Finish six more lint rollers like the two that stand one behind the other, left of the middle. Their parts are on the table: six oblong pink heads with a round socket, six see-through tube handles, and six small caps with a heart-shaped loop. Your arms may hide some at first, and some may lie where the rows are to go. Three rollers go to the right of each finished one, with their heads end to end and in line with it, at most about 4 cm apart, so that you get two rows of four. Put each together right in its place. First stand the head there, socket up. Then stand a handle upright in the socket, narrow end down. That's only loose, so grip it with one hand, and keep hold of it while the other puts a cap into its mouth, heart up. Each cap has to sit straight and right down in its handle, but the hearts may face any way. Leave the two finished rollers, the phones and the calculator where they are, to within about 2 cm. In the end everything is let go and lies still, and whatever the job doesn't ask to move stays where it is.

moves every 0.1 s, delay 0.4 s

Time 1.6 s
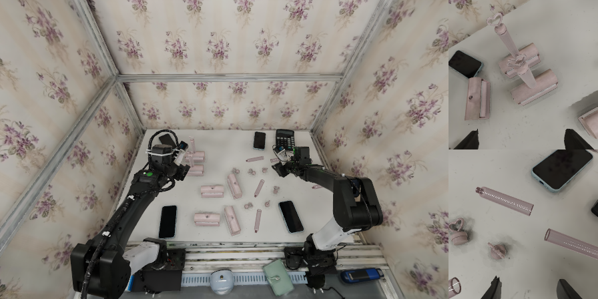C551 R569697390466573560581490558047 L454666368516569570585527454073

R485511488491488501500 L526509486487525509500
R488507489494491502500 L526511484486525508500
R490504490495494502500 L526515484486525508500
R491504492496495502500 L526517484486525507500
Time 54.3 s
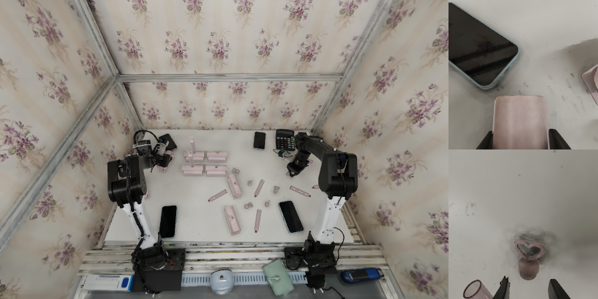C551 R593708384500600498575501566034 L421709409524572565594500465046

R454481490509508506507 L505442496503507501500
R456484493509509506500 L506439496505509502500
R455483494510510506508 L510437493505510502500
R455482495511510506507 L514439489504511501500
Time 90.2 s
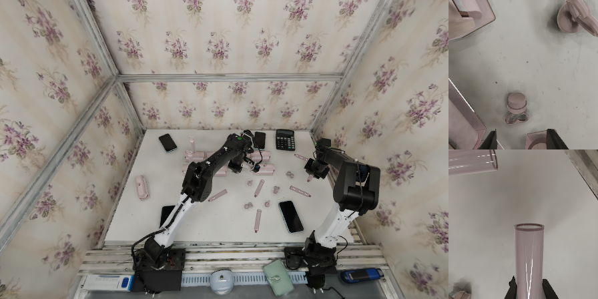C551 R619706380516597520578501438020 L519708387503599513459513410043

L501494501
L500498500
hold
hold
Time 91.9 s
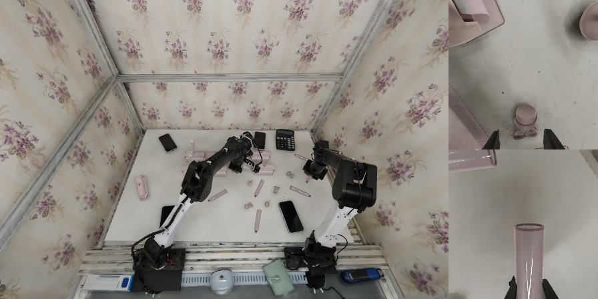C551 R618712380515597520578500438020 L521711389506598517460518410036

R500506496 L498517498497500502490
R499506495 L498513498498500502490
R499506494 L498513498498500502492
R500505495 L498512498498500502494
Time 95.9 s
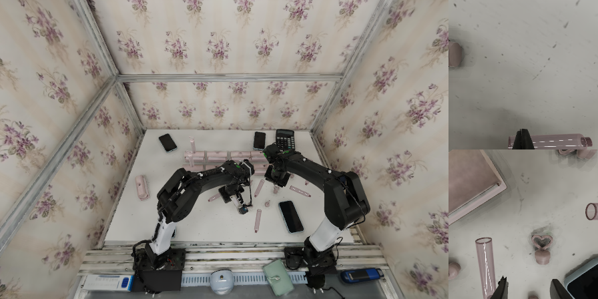C551 R564699364511598518586500449037 L508710344495600501413496451000

R501492505503501499500 L504480491502506494500
R500492505503500499500 L504481489502506495500
R500493504 L503482489502506495500
R499494503 L504481489502506495500
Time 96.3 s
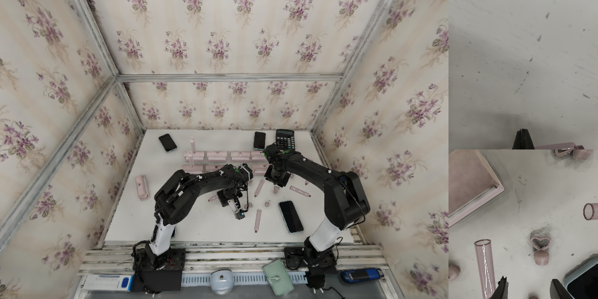C551 R565699364512598519585499448037 L506712340494600500410495457000

R499496502 L505479492502505495500
R498496501 L506478494502504495500
R498497501 L506478495502503495500
L506478495502503495500
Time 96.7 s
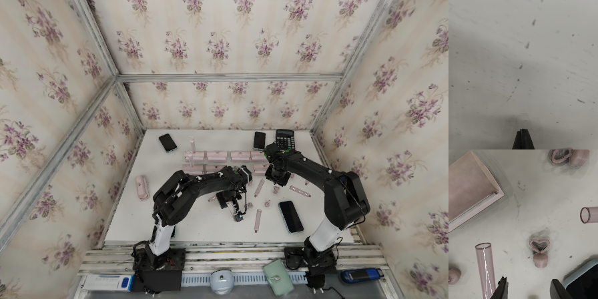C551 R566698365513597520585499448037 L505713338494600500408494460000

L506478495502502495500
L506478495502502495500
L505480495502502495500
L502485496501501497500
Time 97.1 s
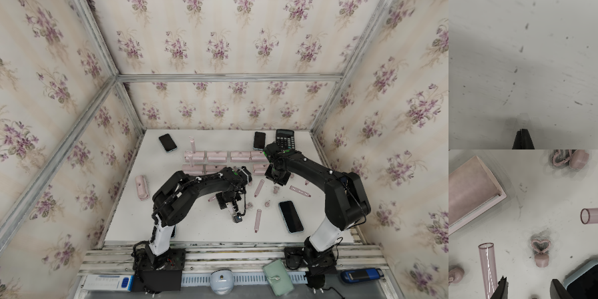C551 R565697365513597521585500448038 L505713338494600499408494462000

L499493497
L498500498
L499502499
hold
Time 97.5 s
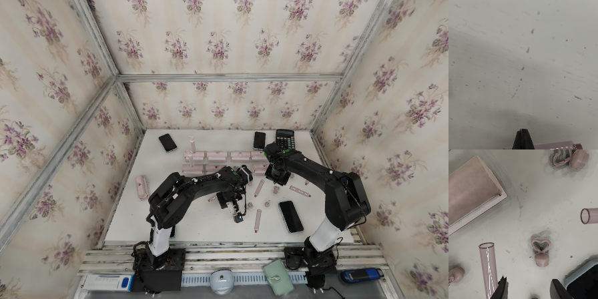C551 R565697365513597521585500448038 L507709337499600502407500464000

hold
hold
hold
hold
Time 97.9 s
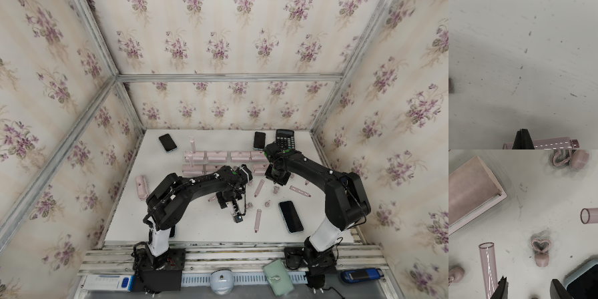C551 R565697365513597521585500448038 L507707336499600502407500464000

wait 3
R493503498 L492496501500498500506
R485504496 L483490500500496500506
R476508494500499500500 L471482498500494500505
R472512493500499500500 L464472497500492500500
R476514494 L466470499501492499500
R479517497 L469473498501492499500
R483517499500502499500 L472481496500494501500
R485516501 L474485496499494501500
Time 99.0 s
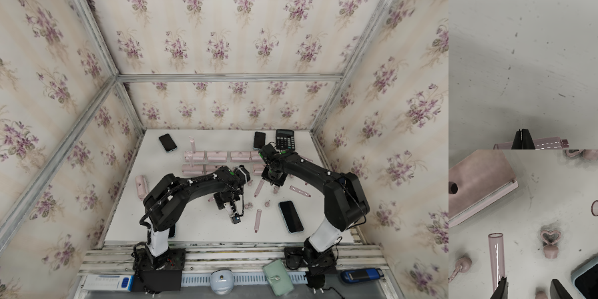C551 R559697364511597522587501451038 L503706335498600501407498462001

R488514501 L478486498500495501500
R492513502 L482489498500496500500
R494512502 L485490498500496500500
R494512503 L486491498500496500500
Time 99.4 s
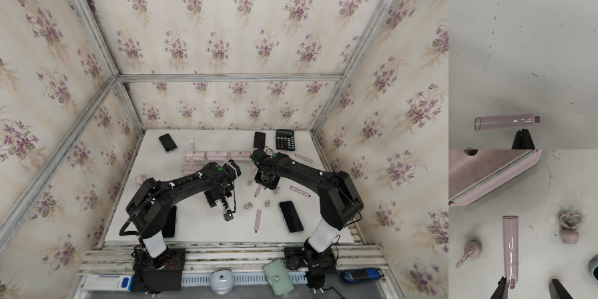C551 R552699361511597522588501453038 L495698335499600502410500457001

R494512502501502499500 L486491499500496500500
R494512502 L486491499500497500500
R495513502 L487491499500497500500
R496514501 L487491499500497500500
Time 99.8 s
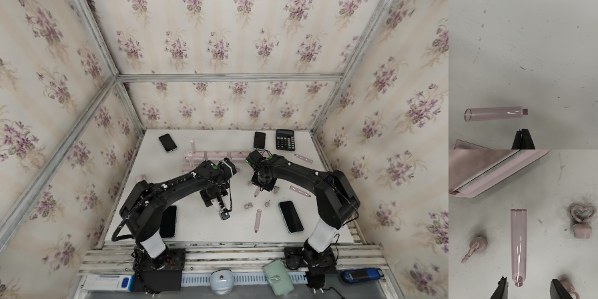C551 R549701360511597522588501453038 L491695334499600501411500454001

R498513501 L490493499
R500511501 L492495499
R501510502 L494496499
R502510502 L494496500
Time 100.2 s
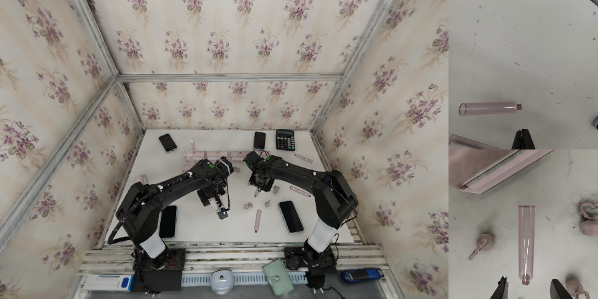C551 R546701360510597524588503453038 L488694334499600501412499452001

R502510502 L494497500
R502510502 L495497500
R502509501 L496497500
R502506500 L498498500
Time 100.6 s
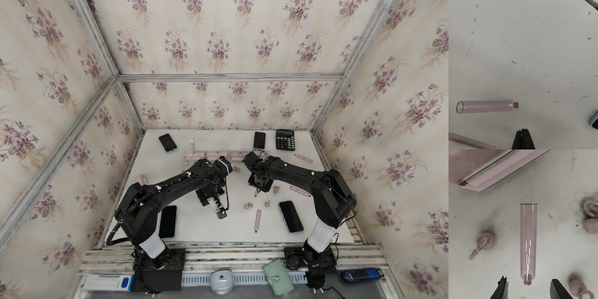C551 R546702360510597523588502453038 L487693334498600501413499451001

R502503500
R502502499
R502502498
R502502498
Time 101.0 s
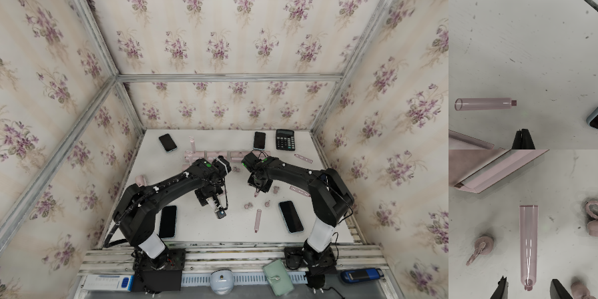C551 R546704361511597523588501452038 L486692334499600501413500450001

R502502498
R502502498
R501502498
R501501499
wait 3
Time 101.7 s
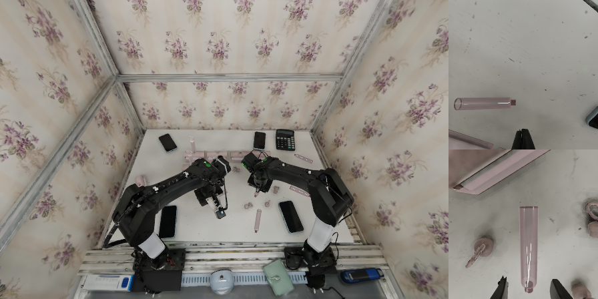C551 R546704361512597523587501451038 L486692334499600501413499450001

R503509502
R505518504
R505525506
R504527509
R502521512
R499515512502499502500
R498507510502498502500
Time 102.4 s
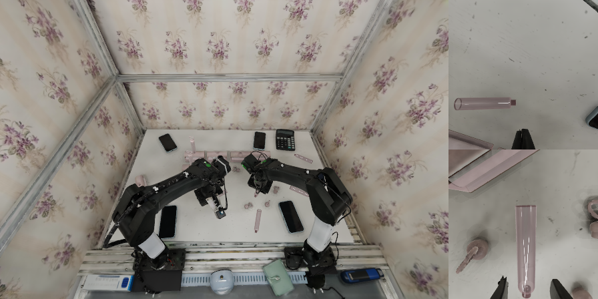C551 R547708360513597522587500451038 L486692334499600501413499450001

R498502507502498502500
R499500505
R499499503
R500499503
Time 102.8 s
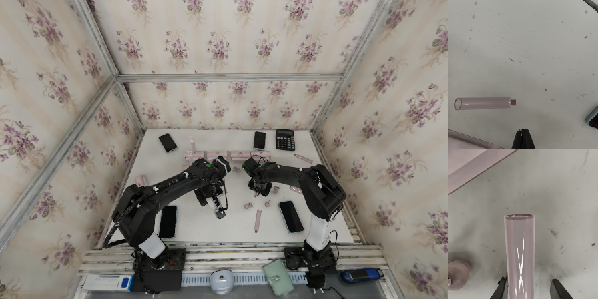C551 R548715362513597521587499450038 L486692334499600501413499450001

R500499503500499501495
R500499502500499501495
R499499501500499501492
R498499501500499501494
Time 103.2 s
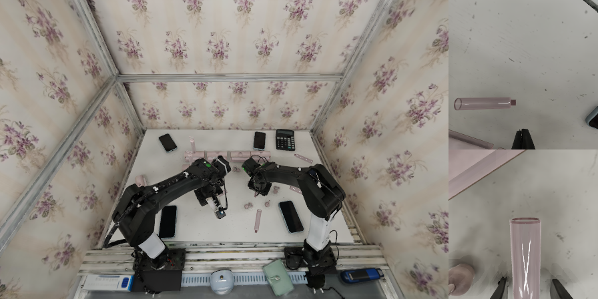C551 R547716362513597522587500451038 L486692334499600501413499450001

R498499500
hold
hold
hold
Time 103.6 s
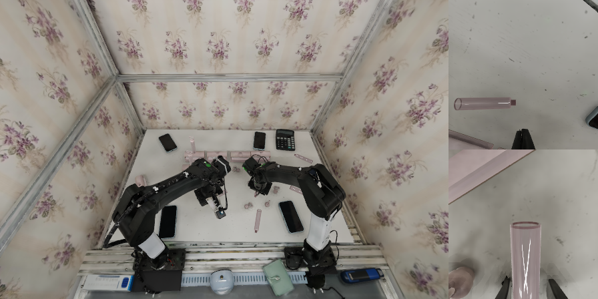C551 R548716363512597523587500452030 L486692334499600501413499450001

R499499500500500501495 L493504505501499499506
R499499500500500501495 L486509511501498499506
R499499500500500500490 L478512521502496498507
R500499500500500500490 L477511530504495496506
R500499500500500500490 L481508530504496496500
R499499500500500500490 L485504534504496495507
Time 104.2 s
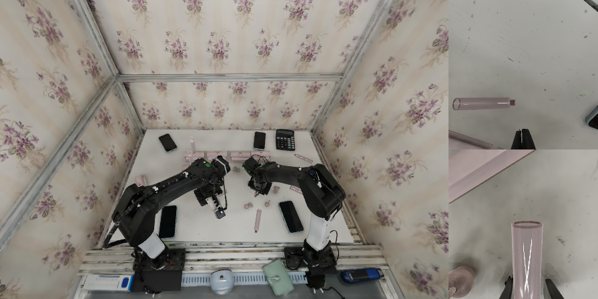C551 R548716363512597523588500452025 L485693334498600501414499450002

R499499500500500500495 L488500537504495495506
R499499500500500500495 L488499542503493495500
R499486500500500500495 L497492548503492494506
R498473499500500500505 L505485549502491493506
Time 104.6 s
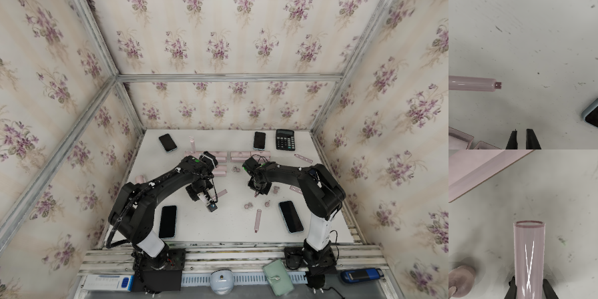C551 R548716363512597522588500452020 L475696342500600502418501442010

R497462500 L510482547501491492500
R499456496502498501500 L518482538499490492507
R503457490501497501500 L526484530497489492507
R507461484500496500500 L533484525496488492500
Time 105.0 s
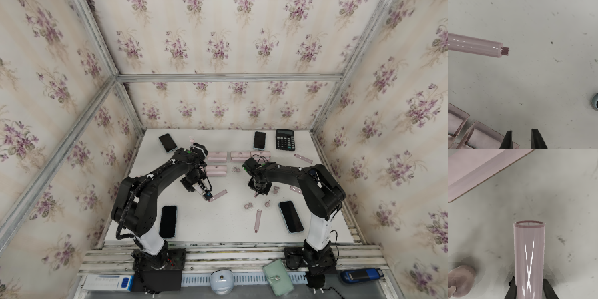C551 R548715363512597522588500452020 L470695354504600504424506435018

R506473487499497499500 L525490516496490494500
R507475481499495499500 L530492512496491494506
R508475474499494499500 L536494511495491494506
R511471466499492499500 L545492517496490493500
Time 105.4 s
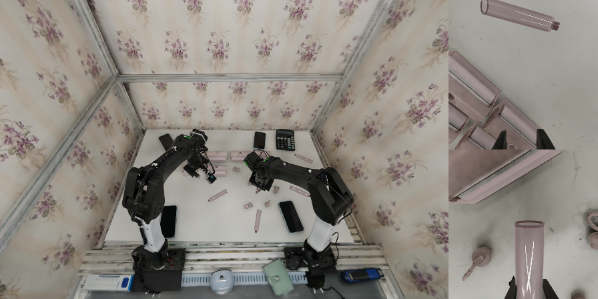C551 R548704362511597524588502453020 L475689368511599507431513428026

R512472459499490499500 L549495519496490493500
R512478455498488498500 L548499518496490493500
R512482454497487498500 L547501517495490494500
R507488457496485497500 L547506516495490494500
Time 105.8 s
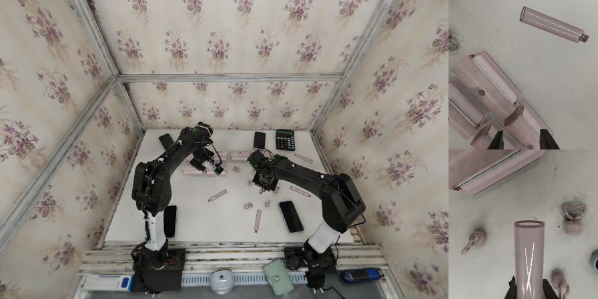C551 R550696358510597524590502456020 L483686374516598506438515423032

R502491460497483497500 L548509515496491494500
R498495462497482497500 L547512513496492494500
R494500466497481497500 L546518513496492494500
R490502470498481498500 L544524513497492494500
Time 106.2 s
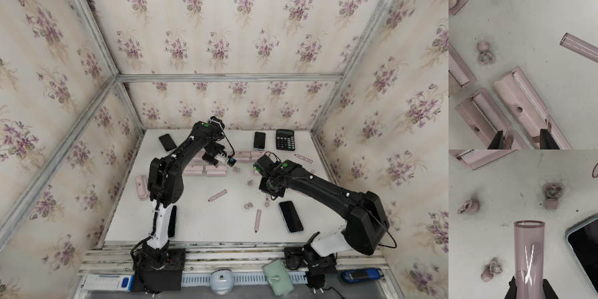C551 R553687346506596526594503466020 L497685381521597506445517418032

R489503475498482498500 L539526511497493495500
R484505475498479499500 L531533511497493496500
R479506475499477499500 L526536514499494496500
R471513478499476499500 L516533514499495497500
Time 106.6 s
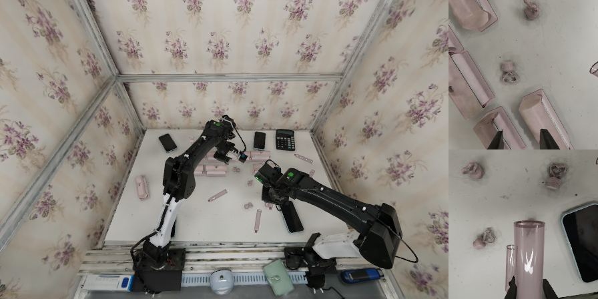C551 R551685336502596526599502483020 L509688386525597505451518415032

R465519485500478500500 L510530513500496498500
R466521492500482501500 L506526510500497499500
R465527498500485501500 L506519507
R463528502501487502500 L507513506
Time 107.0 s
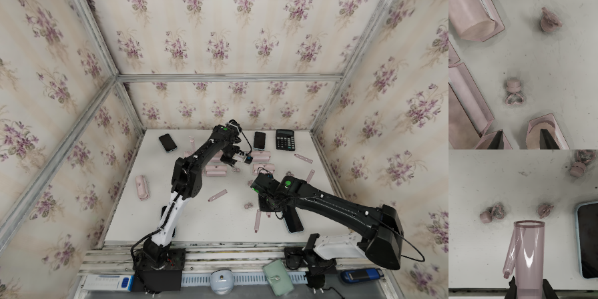C551 R546686328498597525600500505020 L516698388526596503456515411032

R461529504501489502500 L507511505
R470521503501492502500 L506511504
R473517503501494503500 L506511504
R475513504502495503500 L506511503
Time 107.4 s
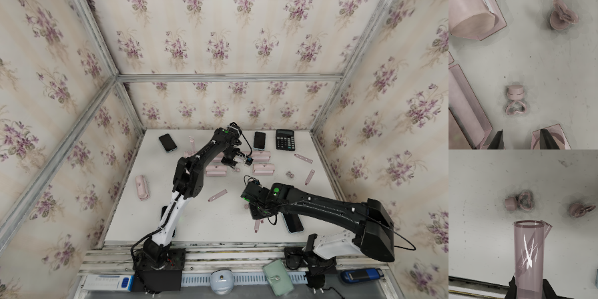C551 R536692325495597523597499523020 L516703389526596503457514411032

R475514504501495502500 L505510502
R476513503501495502500 L504505502
R479507503501496503500 L502501502
R479503504502496504500
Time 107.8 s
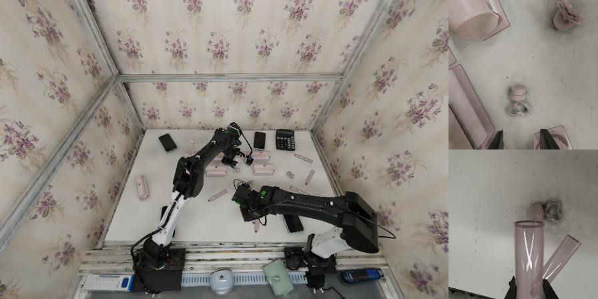C551 R529699326494597523595499530020 L517704390527596503458515411032

R480502503502496504500
R481504503502497503500
R482505502501497502500
R482504503501497502500
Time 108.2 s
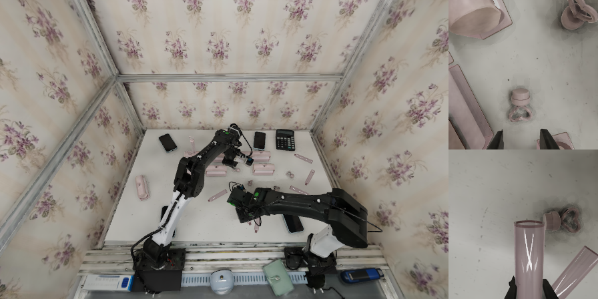C551 R525704327494597522595499533020 L517706391527596504459515410032

R482503503501497502500
R485502502501497502500
R487501500501498502500
R489500500501498502500
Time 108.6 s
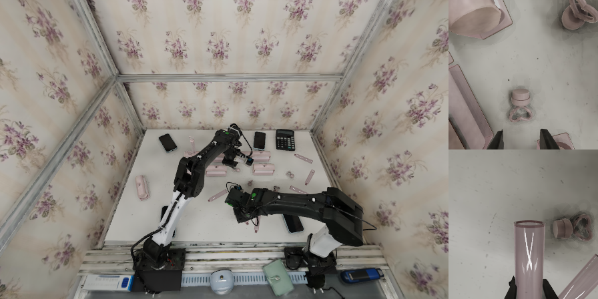C551 R522706327493597522594499534020 L517706391527596504459515410032

R490499500
R491499500
R491499500
R492500500
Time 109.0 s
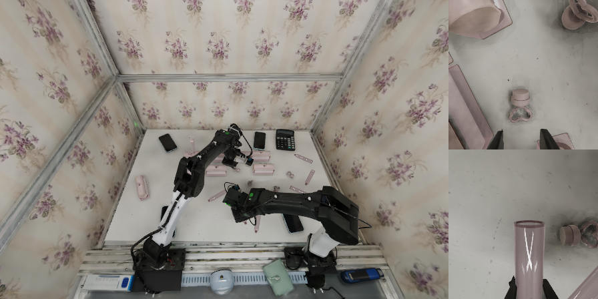C551 R520707328492597523594499535020 L517706391527596504459515410032

R495500500
R498500500
hold
hold
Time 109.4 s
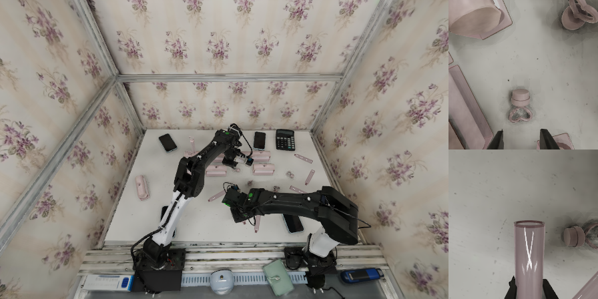C551 R519706328491597523593500536020 L518706391527596504459515410032

hold
R500507500 L502504499501500503500
R500515501499500500500 L505507498502499505500
R501522500 L507513498504498509500
R503527499 L509518498505497512500
R506524499 L508522500505498510500
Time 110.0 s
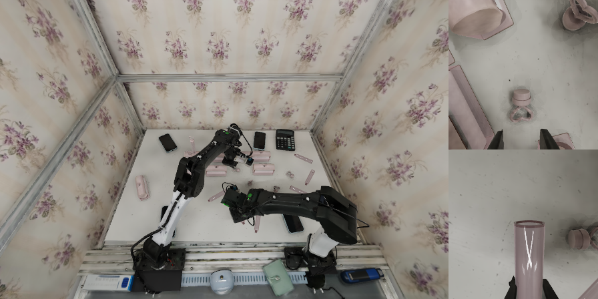C551 R518707328490597523593501537020 L518706391527596504459515410032

R505520499 L504524503504497507500
R505513499 L498521506503497505500
R506509499 L497519507503497504500
R507507498499501498515 L496516505502498503500
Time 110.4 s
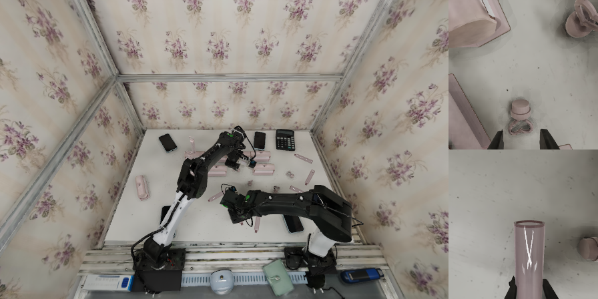C551 R517711328490597523593501537020 L521709390522597506458515411032

R507507497499500498515 L495512504501498503500
R508507497499500498510 L495509503501498503500
R508506497 L496506502501498503500
R510491495 L496505502502498503500
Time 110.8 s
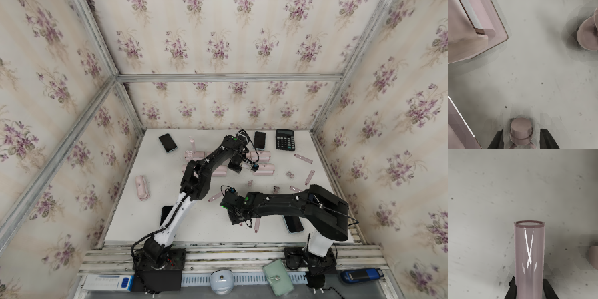C551 R516714329488597523593502537022 L523714390519598507457515411032

R509474494499501498500 L496504503502498502500
R507473495 L496504503501498502500
R504463495 L497501502
R502460494501502502500 L499498501
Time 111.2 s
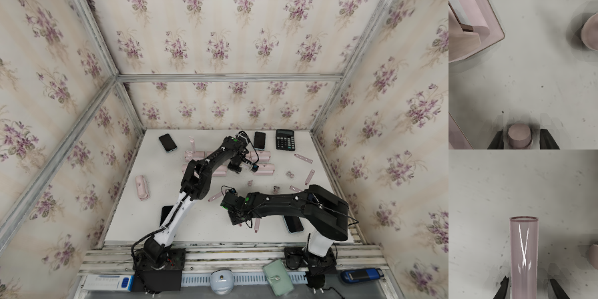C551 R517715328489597523593501537033 L523716390519598507457515411032

R513458499500506501500
R523457507500511501500
R522467508500510500500
R527472513500512500500
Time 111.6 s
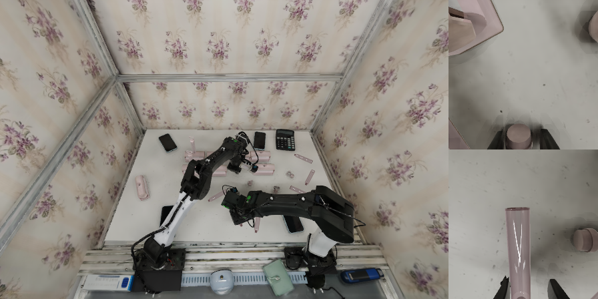C551 R519710327491597522593500538033 L522717390517598508458515410032

R527476515500512500500
R527477516500512500500
R524477515501511501500
R519479512501509501500
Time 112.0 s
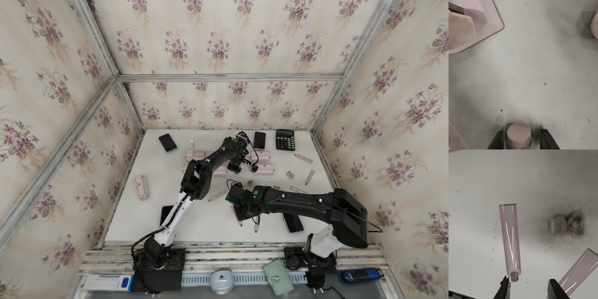C551 R523700328492597522594501533033 L522717391516598509459515410032

R516481510501507501500
R513482509501506502500
R510483508502505502500
R509484507502505502500
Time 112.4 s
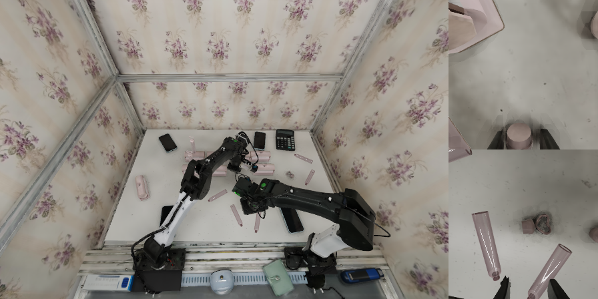C551 R531697332495597522597500523033 L522717391516598509459515410032

R508485507502504502500
R509485508502505502500
R509484508502505502500
R508484507502504502500
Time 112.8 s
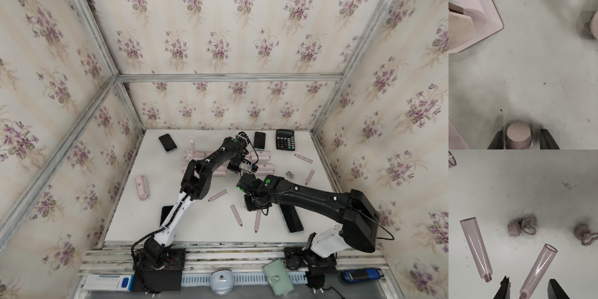C551 R534695334497597522598499518033 L522717390516598508459515410032

R505485505502503502500
R503486504502502502500
R502487504
R502487504502501502500
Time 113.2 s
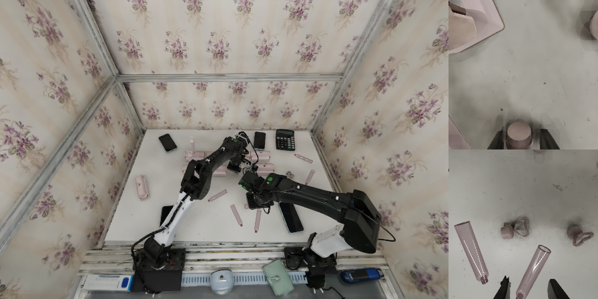C551 R537694335497598522599499515033 L522717390516598508459515410032

R502487504502501502500
R501489503
R501493501
R501498500
